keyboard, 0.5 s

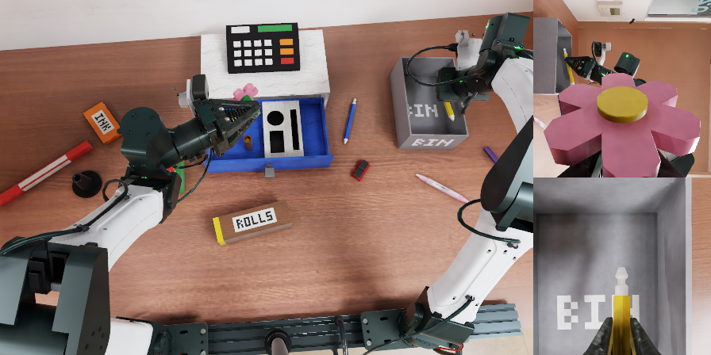R 409 702 454, 1 91 41, 100 0 -3, 9. L -26 533 306, 88 0 47, 0 -100 0, 18. Camera 786, 0 95 32, 100 0 0

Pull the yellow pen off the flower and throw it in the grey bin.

R> r1 w1 z12 L> x18
